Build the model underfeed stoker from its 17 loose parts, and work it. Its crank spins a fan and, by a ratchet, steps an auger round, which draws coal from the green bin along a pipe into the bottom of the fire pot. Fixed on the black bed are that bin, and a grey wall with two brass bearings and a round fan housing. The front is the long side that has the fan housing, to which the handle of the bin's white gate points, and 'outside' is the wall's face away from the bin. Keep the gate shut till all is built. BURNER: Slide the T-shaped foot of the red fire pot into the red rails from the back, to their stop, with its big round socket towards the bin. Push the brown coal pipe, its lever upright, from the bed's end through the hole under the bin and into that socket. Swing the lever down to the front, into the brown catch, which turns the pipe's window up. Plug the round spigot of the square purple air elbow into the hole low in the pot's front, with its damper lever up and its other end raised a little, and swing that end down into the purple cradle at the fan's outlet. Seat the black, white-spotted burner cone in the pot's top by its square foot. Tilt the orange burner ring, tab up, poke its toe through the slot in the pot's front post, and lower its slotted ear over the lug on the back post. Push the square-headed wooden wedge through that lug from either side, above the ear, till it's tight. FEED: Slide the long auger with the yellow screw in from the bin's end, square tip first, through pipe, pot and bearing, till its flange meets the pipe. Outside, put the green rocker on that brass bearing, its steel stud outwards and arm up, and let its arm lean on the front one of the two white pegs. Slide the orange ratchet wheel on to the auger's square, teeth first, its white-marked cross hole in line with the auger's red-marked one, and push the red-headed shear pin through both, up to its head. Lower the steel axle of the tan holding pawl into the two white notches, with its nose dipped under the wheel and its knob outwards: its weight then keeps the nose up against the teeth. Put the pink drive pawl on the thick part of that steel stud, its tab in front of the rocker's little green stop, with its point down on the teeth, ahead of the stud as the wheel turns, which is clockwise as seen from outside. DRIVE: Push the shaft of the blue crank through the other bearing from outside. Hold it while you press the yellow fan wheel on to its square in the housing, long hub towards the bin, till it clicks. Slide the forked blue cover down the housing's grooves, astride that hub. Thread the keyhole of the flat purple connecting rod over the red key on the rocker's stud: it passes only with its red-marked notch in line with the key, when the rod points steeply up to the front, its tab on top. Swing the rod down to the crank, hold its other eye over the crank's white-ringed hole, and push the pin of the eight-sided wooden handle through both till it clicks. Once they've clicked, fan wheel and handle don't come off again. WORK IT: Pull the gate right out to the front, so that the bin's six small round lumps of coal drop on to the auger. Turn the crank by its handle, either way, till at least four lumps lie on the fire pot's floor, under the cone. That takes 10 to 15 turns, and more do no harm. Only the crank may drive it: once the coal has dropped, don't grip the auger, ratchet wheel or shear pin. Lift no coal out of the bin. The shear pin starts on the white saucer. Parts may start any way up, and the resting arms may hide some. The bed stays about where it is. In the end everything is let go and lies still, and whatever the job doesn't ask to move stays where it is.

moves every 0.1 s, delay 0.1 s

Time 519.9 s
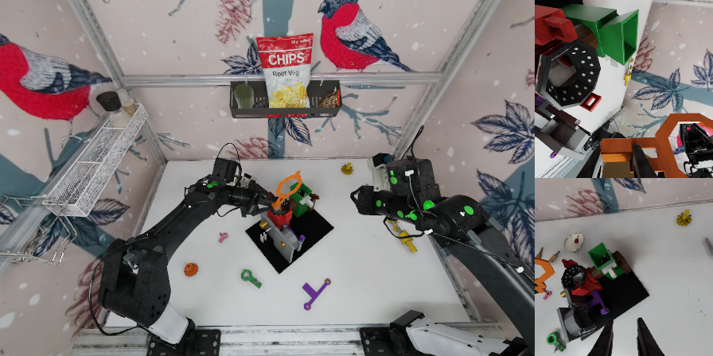C550 R565626343482573566598519505022 L506646350589545512542412521025

R533500484481498501500 L490500516526501506490
R525500486484498502500 L491500514523501506490
R517500487487497503500 L490500515525501506490
R511501487489496504500 L490499517528501507490
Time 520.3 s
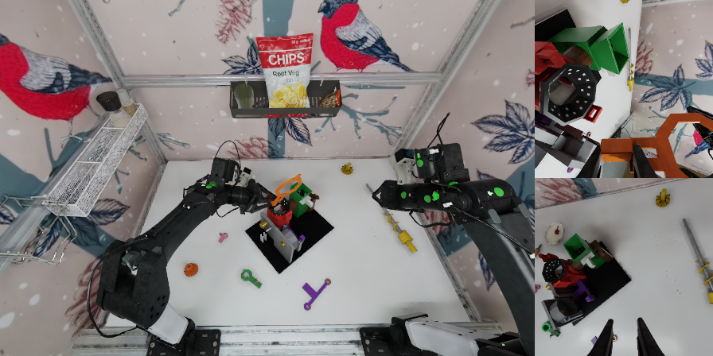C550 R576626341485581557598520499022 L506646352588545516545411506025

R504499490493496503500 L489499518531502508490
R500498493496496503500 L489497519532502509490
R498498496498497500500 L489496520533502509490
R501498500499499498500 L489496520533502510490
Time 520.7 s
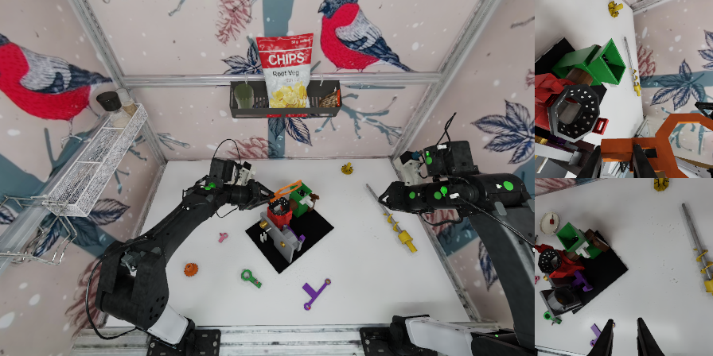C550 R579627339483585550598521498022 L504647355586545523549414483025

R501497502 L488496520533502510490
R501496502 L488496521534501510490
R500495501 L488496521534501511490
R500495501 L488495521534501511490
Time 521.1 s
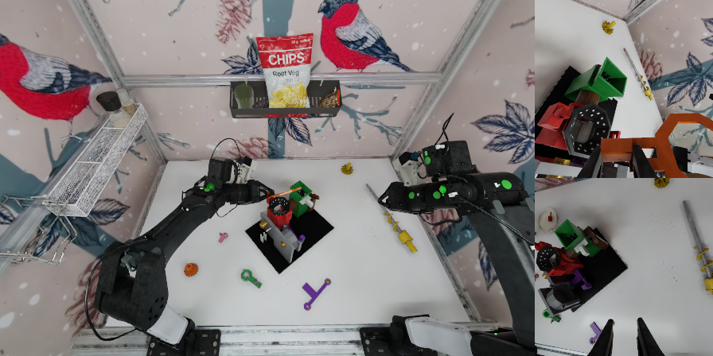C550 R579628339483586549598521498022 L503647359585544530553425460025

R500495501 L489494521534501511490
R500495501 L488495521533501512490
R499495501 L488498522532500512490
R499495501 L488500523531500513490
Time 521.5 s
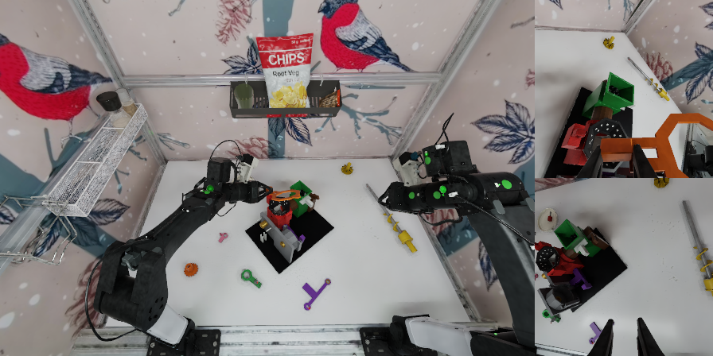C550 R579628339483586549598521498022 L502647364582542538556446438025

R499495501 L488505524530500513490
R500495501 L489509524529500514490
R500495501 L488510524529500514490
R500496501 L488510524528499515490
